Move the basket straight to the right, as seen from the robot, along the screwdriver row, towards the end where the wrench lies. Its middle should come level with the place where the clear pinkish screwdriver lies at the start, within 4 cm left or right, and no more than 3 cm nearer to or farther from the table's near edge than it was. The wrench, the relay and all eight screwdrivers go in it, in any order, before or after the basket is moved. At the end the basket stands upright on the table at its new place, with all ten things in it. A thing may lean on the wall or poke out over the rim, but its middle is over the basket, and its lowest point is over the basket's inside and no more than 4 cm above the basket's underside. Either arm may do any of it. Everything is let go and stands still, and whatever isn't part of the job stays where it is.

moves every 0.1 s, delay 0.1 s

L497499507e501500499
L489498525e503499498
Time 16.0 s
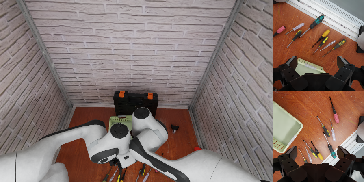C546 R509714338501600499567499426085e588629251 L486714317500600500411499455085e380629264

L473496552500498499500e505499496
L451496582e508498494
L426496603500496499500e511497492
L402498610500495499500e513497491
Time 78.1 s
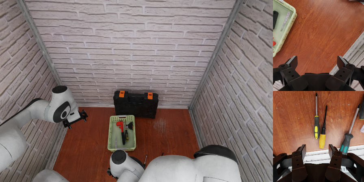C546 R477760306493600498598507480049e561621271 L409714373500600500417500445085e387629256

R501543481501506495500
R497549487500505495500
R494549493499504496500
R493545497498504496500
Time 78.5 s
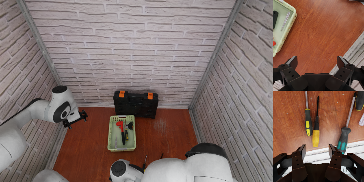C546 R480769300497600502597504476049e555622274 L409714373500600500417500445085e387629256

R491539499497504497500
R489532499497503498500
R487526500498502499500
R488522500
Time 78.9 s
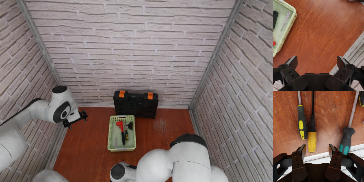C546 R481778300500600501597500474049e544624283 L409714373500600500417500445085e387629256

R489519500
R490518500
R490517499
R489517498
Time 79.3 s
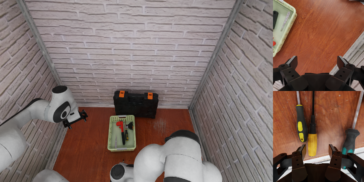C546 R481782300500600501596500474049e540625287 L409714373500600500417500445085e387629256

R489517497
R489515496
R490512497
R490510497
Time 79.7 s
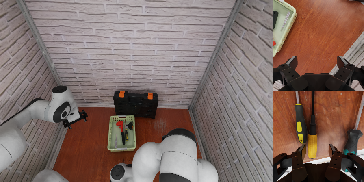C546 R481784300500600501596500473049e538626289 L409714373500600500417500445085e387629256

R490509498
R490508498
R491508498
R492508498
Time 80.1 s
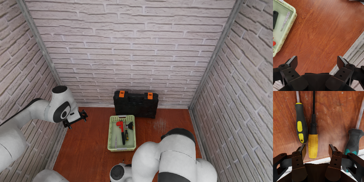C546 R480785300500600501596500473049e537627290 L409714373500600500417500445085e387629256

R494507499
R497505499
R499502500
hold
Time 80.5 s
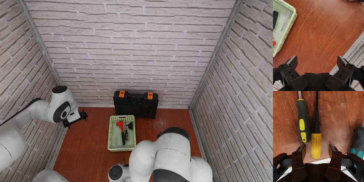C546 R478787300500600500596500473049e534629292 L409714373500600500417500445085e387629256

R501497501
R501496501
R501496501
R501496501
R501496501
R501496501
R501496501
R502496500
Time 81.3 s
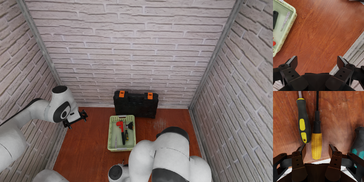C546 R478788300500600500596500473049e533629293 L409714373500600500417500445085e387629256

R502497500
R503499499
R504500499
R504500498
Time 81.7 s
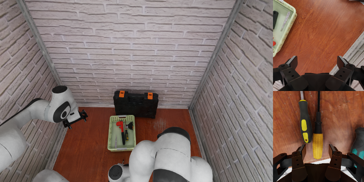C546 R478787300500600500596500473049e534628292 L409714373500600500417500445085e387629256

R502500499
hold
hold
hold
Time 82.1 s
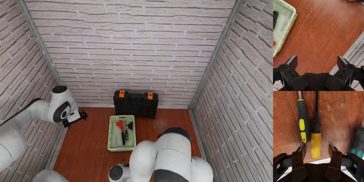C546 R478787300500600500596500473049e534628292 L409714373500600500417500445085e387629256

hold
R500500501500501500460
R500500501500501500460
R500500500500501500460
R500500500500501500466
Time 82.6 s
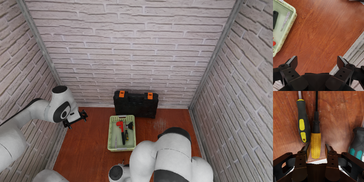C546 R478787300500600500596500473027e534628291 L409714373500600500417500445085e387629256

R500485500500501500479
R500470500499500500479
R499448506500497501479
R500430515501493501490
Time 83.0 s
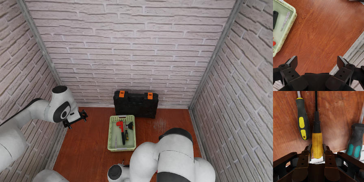C546 R478783298501600498595498470021e538627288 L409714373500600500417500445085e387629256

R501431529503491502490
R501438538504492502490
R499456544503493502490
R497473547500494501490
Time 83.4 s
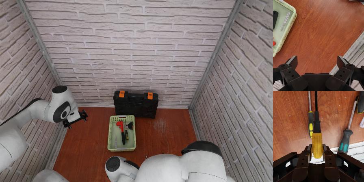C546 R477764305501600501597499477021e554622274 L409714373500600500417500445085e387629256

R494487549498494501490
R492495551497493500490
R490498552498493500490
R489501553498492499490
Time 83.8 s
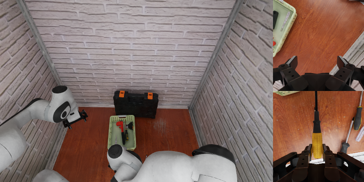C546 R478757318499600502598501480021e558621272 L409714373500600500417500445085e387629256

R488502552498492499490
R487503553498492499490
R487503554498493499490
R488503555498493499490
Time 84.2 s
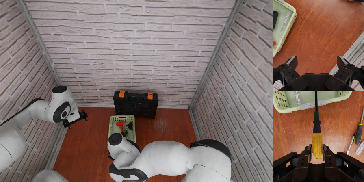C546 R477754332499600502599502485021e555622278 L409714373500600500417500445085e387629256

R488503555498492498490
R489503556498492498490
R488504556498492499490
R489504557498492499490
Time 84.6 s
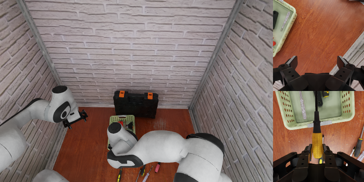C546 R475752345499600501600501490021e552622285 L409714373500600500417500445085e387629256

R490511556498492499490
R490518555499493499490
R491533546499493499490
R493546537499492499490
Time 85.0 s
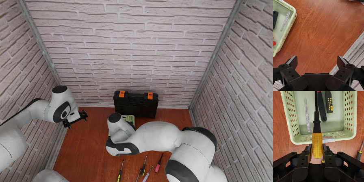C546 R473752359499600501600501495021e548624293 L409714373500600500417500445085e387629256

R493556526499492499490
R494557518499492499490
R495548514500494500490
R495541513500494500490
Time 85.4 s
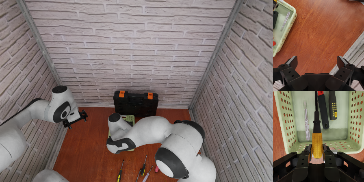C546 R473763364500600500600500499021e542628302 L409714373500600500417500445085e387629256

R496534513501495501490
R496529513501496501490
R496526512501496501490
R497523512501496500490
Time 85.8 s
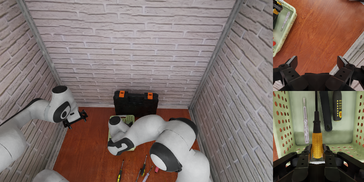C546 R472771364500600499600500501021e538631307 L409714373500600500417500445085e387629256

R497522512501496500490
R497521511501497500490
R496522511501497501490
R496522510
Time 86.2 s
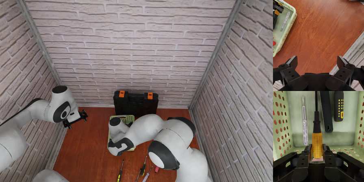C546 R473774364501600499600499502021e537633309 L409714373500600500417500445085e387629256

R496522510
R497519510
R497516510
R496513510
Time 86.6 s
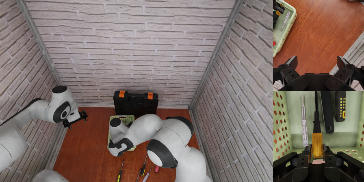C546 R473777364500600499600500502021e536634311 L409714373500600500417500445085e387629256

R496512510
R497511509
R497509506
R498506503
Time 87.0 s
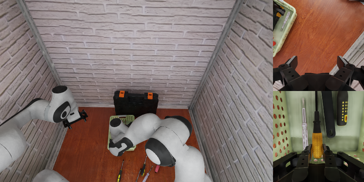C546 R472779366500600500600500504021e535635312 L409714373500600500417500445085e387629256

R499502501
R500498499
R501496499
R501496499
